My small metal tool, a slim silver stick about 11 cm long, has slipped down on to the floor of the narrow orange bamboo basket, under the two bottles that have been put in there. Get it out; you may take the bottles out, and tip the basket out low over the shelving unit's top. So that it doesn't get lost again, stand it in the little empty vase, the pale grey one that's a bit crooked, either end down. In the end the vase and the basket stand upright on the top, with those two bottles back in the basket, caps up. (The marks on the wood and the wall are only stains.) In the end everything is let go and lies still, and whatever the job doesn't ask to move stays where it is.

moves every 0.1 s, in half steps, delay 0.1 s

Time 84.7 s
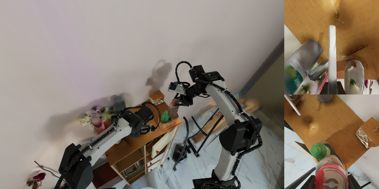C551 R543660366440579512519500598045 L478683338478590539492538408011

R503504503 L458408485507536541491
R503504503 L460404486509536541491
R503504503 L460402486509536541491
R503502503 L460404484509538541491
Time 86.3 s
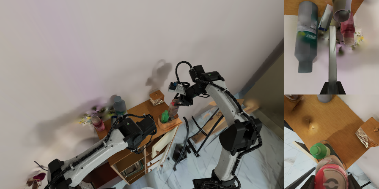C551 R543660366440579512520500598045 L464658329451561562421499438011

L482484500509506504491
L484480501511504502491
L484480501510504500491
L484480503510502500491
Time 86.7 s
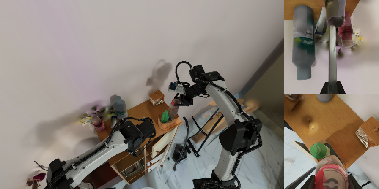C551 R543660367440579512520500598045 L463661328449560562420494440011

L484478503512502499491
L486474503512502499491
L486468501512502497491
L486464501512502497491
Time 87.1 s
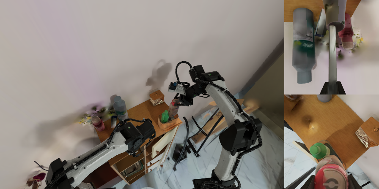C551 R543660367440579512520500598045 L463664328449560562420494441011

L486464501510502498491
L485464499510502500491
L485466499510502500491
L486470501508500500491
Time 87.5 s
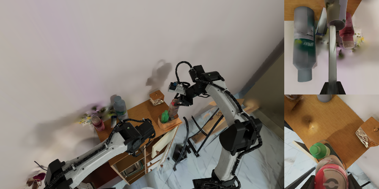C551 R543660367440579512520500598045 L463662328450559564419496441011

L490480500
L494492501
hold
hold
